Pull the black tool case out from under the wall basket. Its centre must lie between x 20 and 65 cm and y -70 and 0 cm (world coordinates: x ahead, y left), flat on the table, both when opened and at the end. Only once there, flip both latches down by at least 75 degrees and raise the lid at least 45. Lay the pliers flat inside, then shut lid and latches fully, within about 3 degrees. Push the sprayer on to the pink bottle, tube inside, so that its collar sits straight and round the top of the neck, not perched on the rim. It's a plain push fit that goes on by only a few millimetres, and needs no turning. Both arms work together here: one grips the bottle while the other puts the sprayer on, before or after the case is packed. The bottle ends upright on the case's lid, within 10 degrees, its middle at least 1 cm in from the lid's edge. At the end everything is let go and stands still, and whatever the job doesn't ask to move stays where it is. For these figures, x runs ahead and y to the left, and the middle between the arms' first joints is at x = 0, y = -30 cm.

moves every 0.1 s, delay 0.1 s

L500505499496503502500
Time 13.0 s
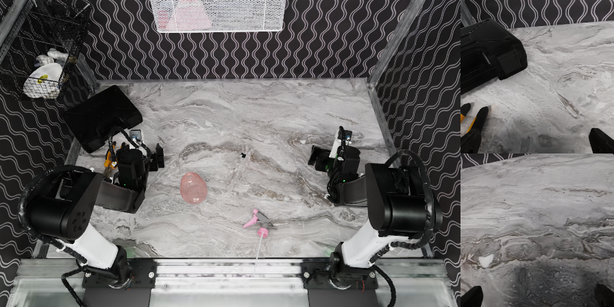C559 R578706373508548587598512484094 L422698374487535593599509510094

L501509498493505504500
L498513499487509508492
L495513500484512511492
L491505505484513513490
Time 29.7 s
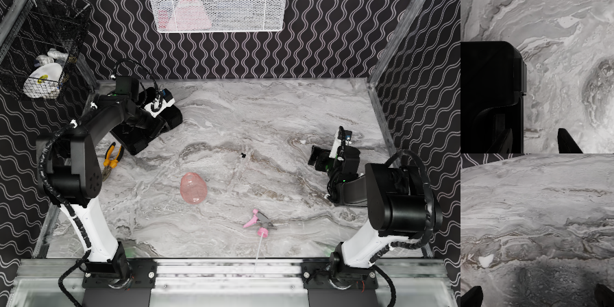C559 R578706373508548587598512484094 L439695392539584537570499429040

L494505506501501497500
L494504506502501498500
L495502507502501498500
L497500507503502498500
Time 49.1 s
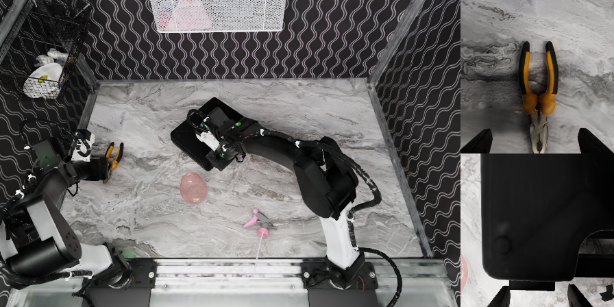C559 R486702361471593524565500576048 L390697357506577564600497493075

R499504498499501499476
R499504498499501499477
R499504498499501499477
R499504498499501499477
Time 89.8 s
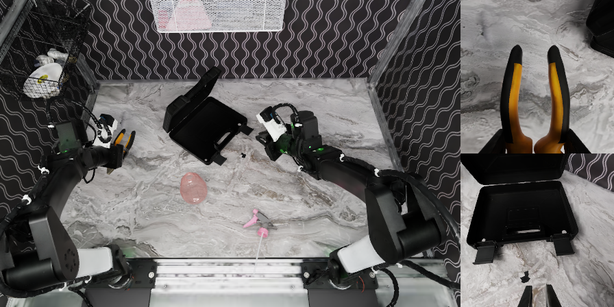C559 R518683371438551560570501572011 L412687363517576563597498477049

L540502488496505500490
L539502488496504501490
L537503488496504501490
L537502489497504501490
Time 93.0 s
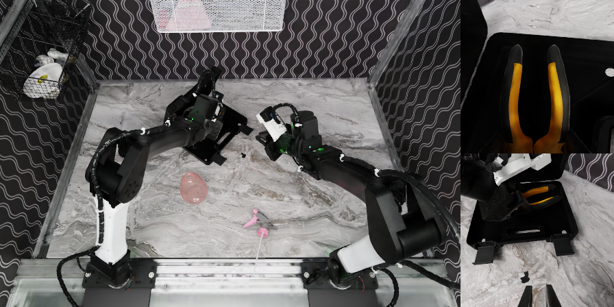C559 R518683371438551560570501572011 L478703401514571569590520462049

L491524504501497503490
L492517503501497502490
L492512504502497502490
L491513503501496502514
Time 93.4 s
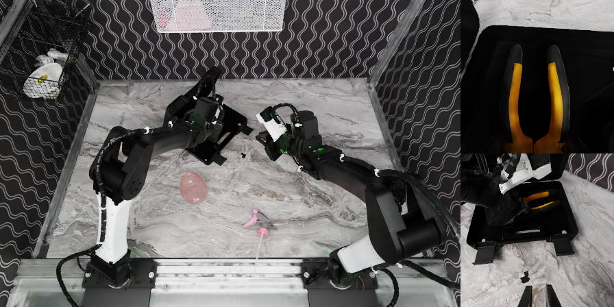C559 R518683371438550560570501572011 L478706402515571569590520461049

L491514502500496503512
L490514502500496503509
L490517498498497504500
L491517495496498503500
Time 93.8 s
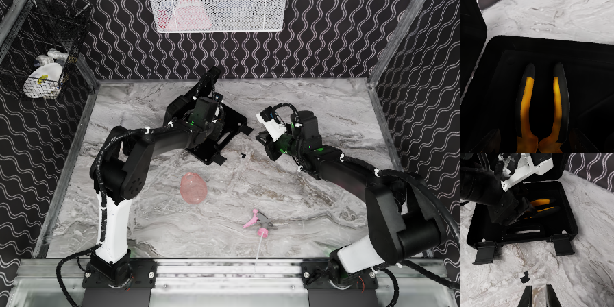C559 R518683371438550560570501572011 L477706404513568572591521464061

L494513495496499503500
L497505492495499503500
L497502488494499503500
L500492486494499503500
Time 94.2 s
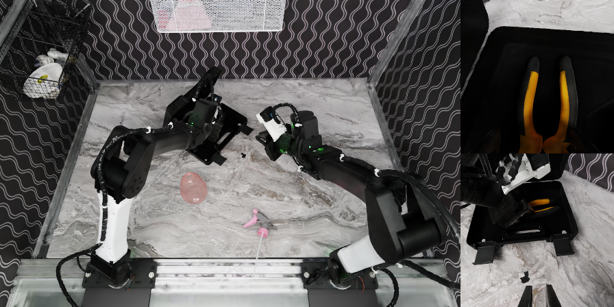C559 R518683371438550560570501572011 L476707403511568572591522465061

L503481485494500503500
L505470485495500502500
L510459486498501501500
L512449484502501498492
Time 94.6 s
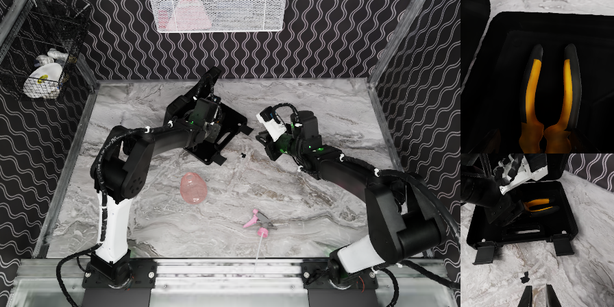C559 R518683371438550560570501572011 L474707401507573568591524465061

L512442483506501496492
L504446473506500495488
L497457463504500496492
L496472466502500497500
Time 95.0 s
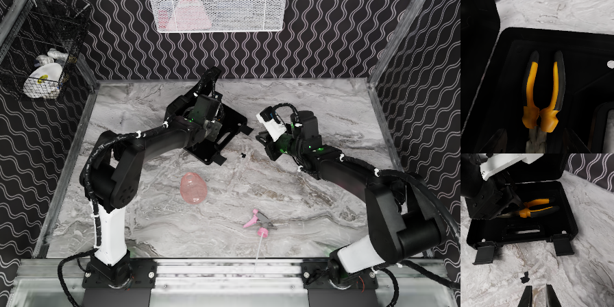C559 R518683371438550560570501572011 L475696394508571570591524465046

L496476466501500498492
L496477466501500498492
L497477468
L498473471503500497492
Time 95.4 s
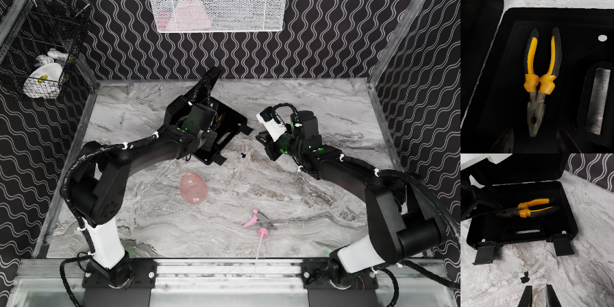C559 R518683371438550560570501572011 L472695385508572568590524465038

L499474475503500497492
L499477476502500497500
L500479479502500497500
L501481482502501497500
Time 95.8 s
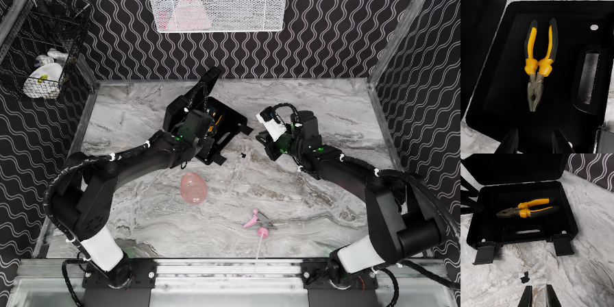C559 R518683371438550560570501572011 L471692378508572569590524465031

L500482484502501497500
L501483485502501498500
L502482486502501497500
L502482486502501497500
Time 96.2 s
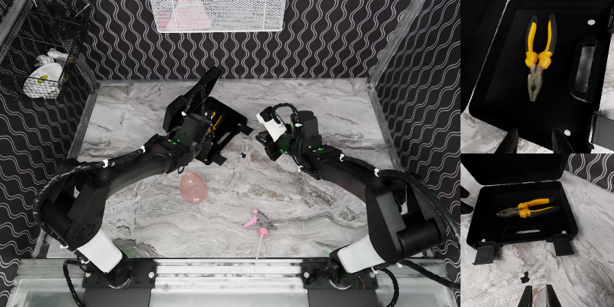C559 R518683371438550560570501572011 L470690374508572569590524464031

L501483486502501497500
L502483489502500498500
L503485491
L504485493
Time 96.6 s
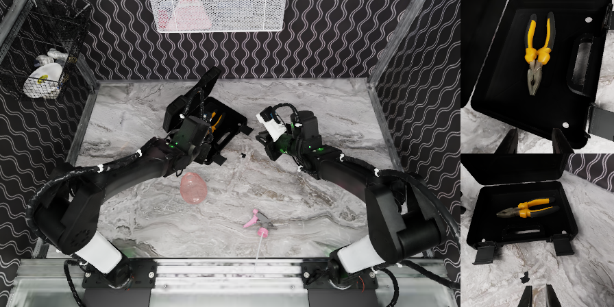C559 R518683371438550560570501572011 L469690372509571569590524464031

L503485494502500497500
L503485495502501497500
L503485495502501497500
L503487496
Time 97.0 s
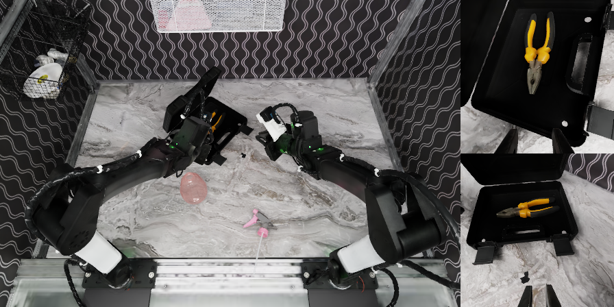C559 R518683371438550560570501572011 L470688371509571570591523465031

L503493497
L501499498
L501502499
hold
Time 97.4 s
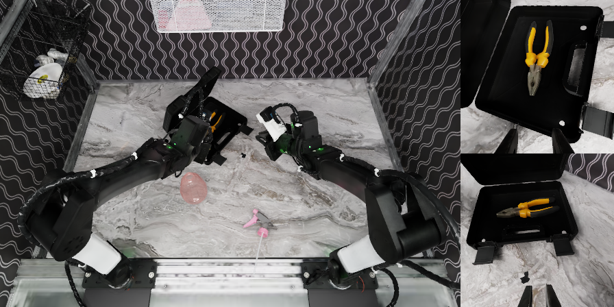C559 R518683371438550560570501572011 L470686370510570571591523465031

hold
hold
L503499495498508496492
L504496490497515493492
L494491485497519489489
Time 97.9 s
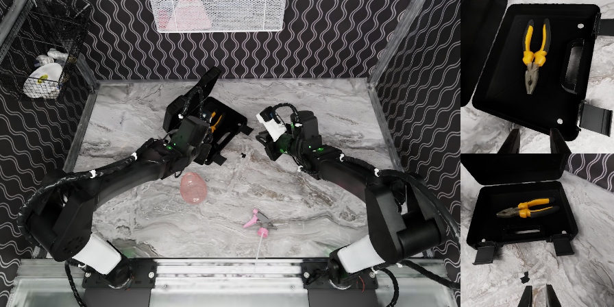C559 R518683371438550560570501572011 L471687368515572568589519459023

L484483485499520487493
L479480485500521485489
L482479484501523485493
L481483488501522486494
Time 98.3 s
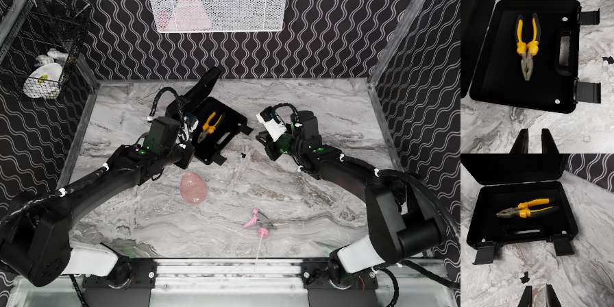C559 R518683371438550560570501572011 L461682363534570563585506448009

L479486491500521488500
L475487499500516492500
L474486505501512495500
L484485506502510496500
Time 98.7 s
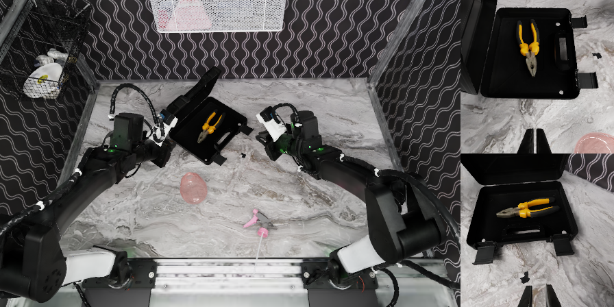C559 R518683371438550560570501572011 L452679363546567559580498440004

L485480515503508497500
L482482522503507498500
L481487523502505498500
L477488525501504498500
